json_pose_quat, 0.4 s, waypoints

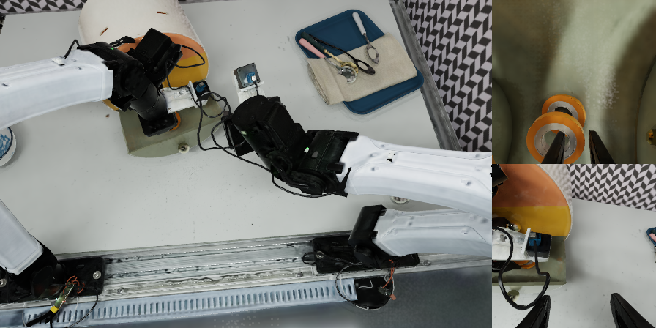R 255 -88 166, 83 28 -48, 33 -95 1, 62. L 308 78 67, 24 -8 -97, -94 -28 -21, 23. Camera -109 -67 713, 42 -3 -91, -9 -100 -1
{"right": {"position": [0.255, -0.088, 0.166], "rotation": [0.082, -0.848, -0.144, -0.503], "gripper": 0.062}, "left": {"position": [0.308, 0.078, 0.067], "rotation": [0.040, -0.791, 0.599, -0.121], "gripper": 0.023}}

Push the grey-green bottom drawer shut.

{"right": {"position": [0.232, -0.044, 0.125], "rotation": [0.086, -0.824, -0.139, -0.542]}, "left": {"position": [0.300, 0.086, 0.087], "rotation": [0.045, -0.791, 0.598, -0.120], "gripper": 0.031}}
